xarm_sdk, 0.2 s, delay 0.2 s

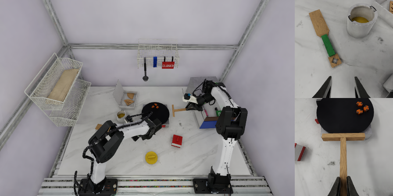R 428 -224 130, 2 63 -78, 100 -4 -1, 11. L 298 145 71, 46 55 -70, 75 -66 -3, 33. Camera -126 54 890, 65 -1 -76, 0 -100 1
right.set_servo_cartesian([428.4, -224.3, 130.4, -179.4, -38.8, 87.2])
right.set_gripper_position(106)
left.set_servo_cartesian([298.0, 144.7, 70.6, -177.9, -45.9, 47.2])
left.set_gripper_position(300)

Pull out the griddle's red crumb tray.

right.set_servo_cartesian([428.4, -224.1, 130.6, -179.4, -38.8, 87.2])
right.set_gripper_position(0)
left.set_servo_cartesian([293.4, 72.3, 85.1, -182.2, -49.7, 29.4])
left.set_gripper_position(290)
